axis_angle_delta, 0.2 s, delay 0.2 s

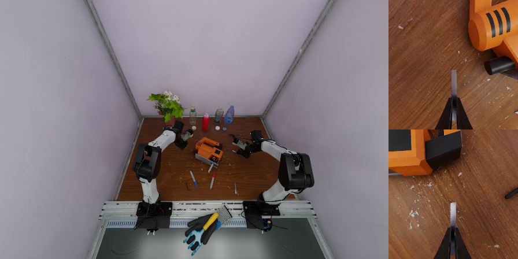R 341 -241 68, 26 40 -88, 84 -54 0, 6. L 388 154 84, 22 -26 -94, -73 -68 2, 6. Camera -116 87 895, 63 -1 -78, -1 -100 1

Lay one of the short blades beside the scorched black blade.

right position: 8.9 -10.2 -0.5; rotation: -0.02 0.05 -1.00 37.3; gripper: 0.0
left position: -8.6 -4.1 3.2; rotation: 0.00 0.00 1.00 35.2; gripper: 0.0
